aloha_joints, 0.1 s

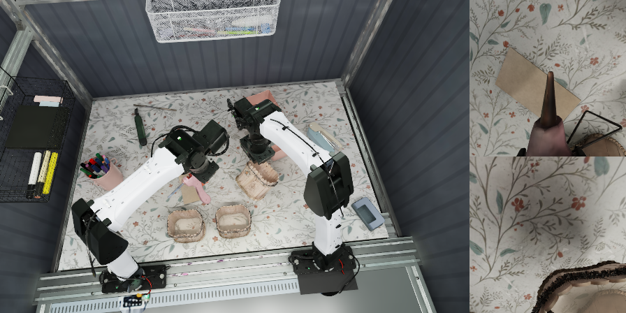R joints 30 112 103 -81 -1 90, 319 -118 137, -3 2 -100, -87 -49 1, 7. L joints -47 103 101 -77 -15 0, 281 58 193, 31 2 -95, -68 -69 -24, 30. Camera -83 -29 936, 47 -2 -88, -9 -100 -2
[-0.821, 1.792, 1.759, -1.339, -0.255, -0.006, 0.32, 0.529, 1.963, 1.801, -1.421, -0.026, 1.575, 0.08]

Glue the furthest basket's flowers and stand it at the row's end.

[-0.711, 1.841, 1.874, -1.525, -0.030, -0.363, 0.00, 0.635, 1.718, 1.643, -1.493, 0.113, 1.533, 0.00]
